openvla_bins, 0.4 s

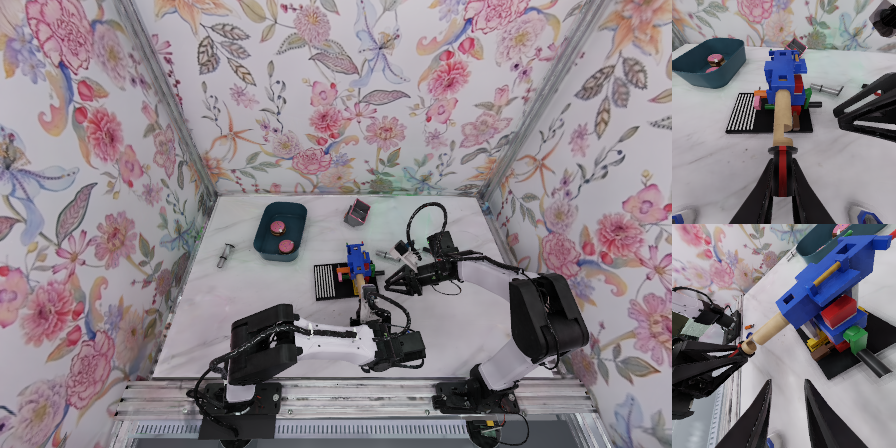R 158 178 844, -88 32 34, 26 -27 93, 33. L 80 231 797, -8 -35 93, 100 -7 6, 18. Camera 882, 1 -63 -77

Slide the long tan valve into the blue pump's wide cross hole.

128 128 128 128 128 128 89 128 121 134 128 129 127 41
